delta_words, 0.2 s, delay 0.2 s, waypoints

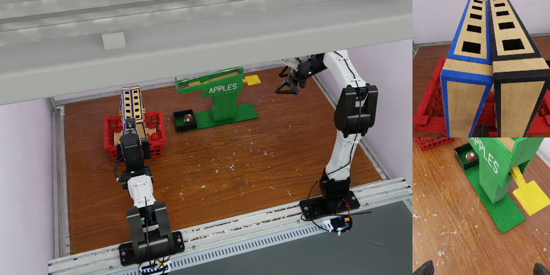R 277 909 1091, -68 71 19, 26 -1 96, 90. L -233 988 888, -19 30 93, 98 3 19, 0. Camera 1164, 1 74 67, 100 -1 0

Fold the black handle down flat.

R right 0 tipaway 0 open 1 L right 1 down 9 near 2 tipnear 2 tipright 1
